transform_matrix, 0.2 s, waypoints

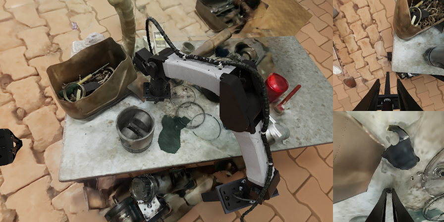R 411 -88 15, 8 -2 -100, -21 -98 0, 13. L 243 299 215, 41 -2 -91, -4 -100 0, 36. Camera 53 46 623, 43 -24 -87, -27 -96 13
right matrix: 0.974 -0.211 0.085 0.411 -0.210 -0.978 -0.015 -0.088 0.086 -0.003 -0.996 0.015; gripper: 0.013
left matrix: 0.910 -0.036 0.413 0.243 -0.032 -0.999 -0.018 0.299 0.413 0.003 -0.911 0.215; gripper: 0.036

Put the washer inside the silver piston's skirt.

right matrix: 0.973 -0.211 0.090 0.411 -0.211 -0.978 -0.012 -0.088 0.090 -0.007 -0.996 0.027; gripper: 0.008
left matrix: 0.909 -0.036 0.414 0.244 -0.032 -0.999 -0.018 0.299 0.415 0.003 -0.910 0.215; gripper: 0.037
